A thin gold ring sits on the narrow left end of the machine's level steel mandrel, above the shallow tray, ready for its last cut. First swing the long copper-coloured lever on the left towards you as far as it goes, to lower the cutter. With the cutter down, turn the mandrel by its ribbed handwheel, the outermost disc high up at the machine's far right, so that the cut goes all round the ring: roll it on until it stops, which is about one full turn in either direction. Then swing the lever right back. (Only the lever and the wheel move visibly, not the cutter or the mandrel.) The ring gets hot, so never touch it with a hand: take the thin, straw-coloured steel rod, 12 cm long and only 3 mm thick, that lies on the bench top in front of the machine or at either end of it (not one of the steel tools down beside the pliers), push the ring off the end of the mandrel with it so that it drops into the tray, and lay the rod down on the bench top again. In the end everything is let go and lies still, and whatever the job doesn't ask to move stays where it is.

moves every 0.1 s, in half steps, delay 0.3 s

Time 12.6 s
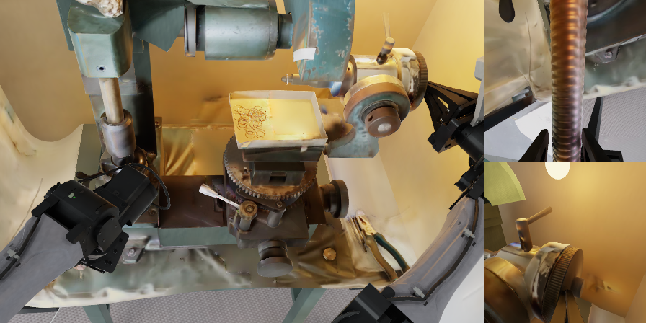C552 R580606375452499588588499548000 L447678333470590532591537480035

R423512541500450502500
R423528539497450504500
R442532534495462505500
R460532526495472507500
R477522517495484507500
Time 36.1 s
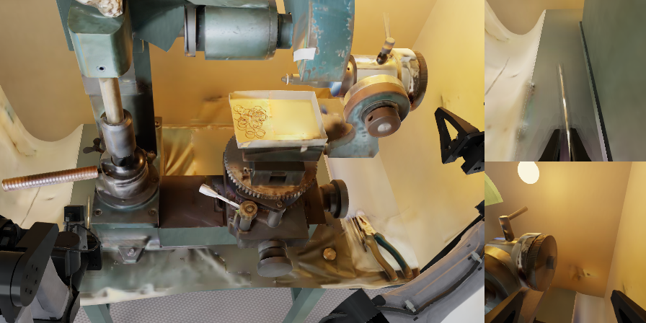C552 R592607364471500596596502529091 L433725366496549587600501504011

L506516489492502499500
L503516490492500499500
L502508474488500500499
L502500458484500500499
L500488449484500500499
L499472453488500500499
L500458472496500499499
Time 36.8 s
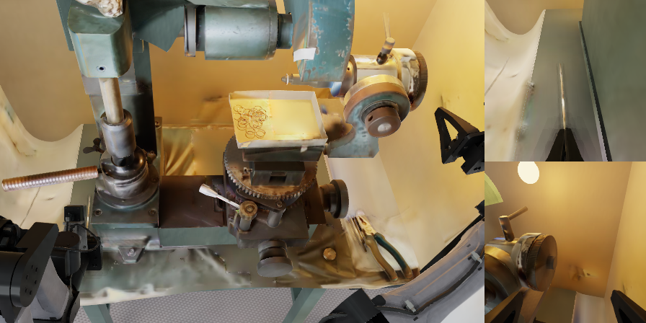C552 R592607364471500596596502529091 L433725365496550587600501504002

L501444482
L503444505510500500499
L503446523518500499499
L504448537522500499499
L505442547529500498499
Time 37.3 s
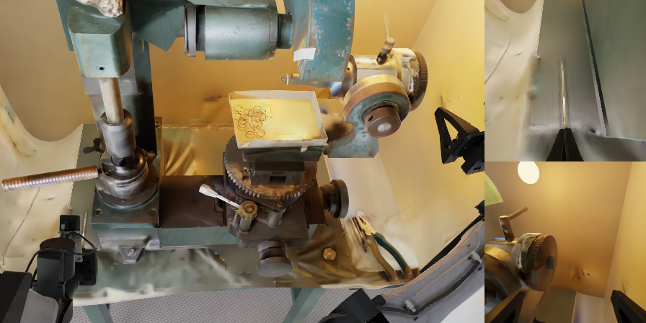C552 R592607364471500596596502529091 L432724354496561579600501504002

L505442547529500498499
L505440547529500498499
L505436547529500498499
L505434547531500499500
L505434547531500499500
